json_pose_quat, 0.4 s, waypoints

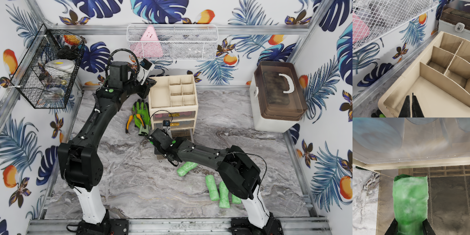R 354 73 64, 56 17 -81, 8 -99 -15, 26. L 530 113 295, 63 -64 -44, -73 -68 -4, 5. Camera -86 26 944, 56 -1 -83, -1 -100 1
{"right": {"position": [0.354, 0.073, 0.064], "rotation": [0.085, -0.951, -0.013, -0.297], "gripper": 0.026}, "left": {"position": [0.530, 0.113, 0.295], "rotation": [0.195, 0.774, -0.346, 0.493], "gripper": 0.005}}

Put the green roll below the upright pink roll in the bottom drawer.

{"right": {"position": [0.359, 0.078, 0.058], "rotation": [0.100, -0.948, -0.013, -0.303], "gripper": 0.039}, "left": {"position": [0.526, 0.116, 0.270], "rotation": [0.200, 0.799, -0.337, 0.456]}}
